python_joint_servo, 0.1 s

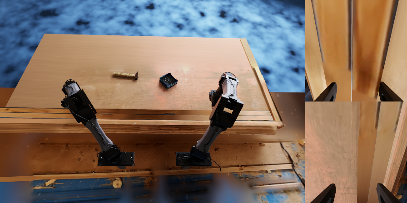R joints -24 112 91 -69 1 65, 337 -380 96, 0 1 -100, -100 0 0, 62. L joints 37 127 95 -62 -8 -55, 308 491 18, -14 8 -99, 99 3 -14, 63. Camera -181 41 1003, 50 -2 -86, 0 -100 3
right.servo_j([-0.421, 1.955, 1.596, -1.205, 0.011, 1.140])
right.gripper.move(0.062)
left.servo_j([0.641, 2.215, 1.664, -1.082, -0.132, -0.968])
left.gripper.move(0.063)

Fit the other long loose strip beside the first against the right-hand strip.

left.servo_j([0.631, 2.230, 1.730, -1.135, -0.216, -0.860])
left.gripper.move(0.062)
